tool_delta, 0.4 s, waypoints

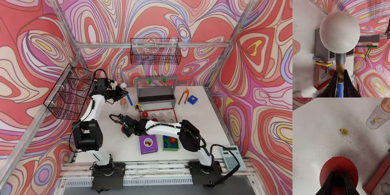R -145 791 381, -48 78 41, 64 -1 77, 19. L -149 641 575, 68 52 52, 57 -82 8, 13. Camera 891, 0 77 64, 100 1 0

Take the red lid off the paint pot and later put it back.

R500501501500500500498 L507526485490517545487
